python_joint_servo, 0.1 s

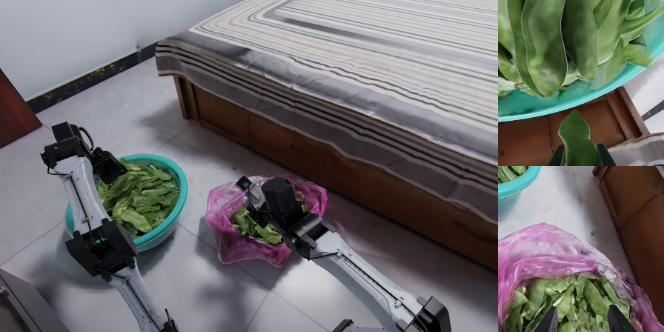R joints 38 76 67 -22 8 -22, 342 7 272, 74 41 -52, 64 -67 38, 41. L joints 33 123 139 -79 26 -111, 444 439 271, 58 -13 -80, 57 77 29, 26. Camera -88 12 890, 67 2 -75, 2 -100 0
right.servo_j([0.655, 1.333, 1.163, -0.389, 0.131, -0.383])
right.gripper.move(0.041)
left.servo_j([0.584, 2.144, 2.422, -1.375, 0.445, -1.945])
left.gripper.move(0.026)

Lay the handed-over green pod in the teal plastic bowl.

right.servo_j([0.651, 1.339, 1.176, -0.395, 0.128, -0.377])
right.gripper.move(0.042)
left.servo_j([0.590, 2.164, 2.422, -1.362, 0.429, -1.963])
left.gripper.move(0.023)
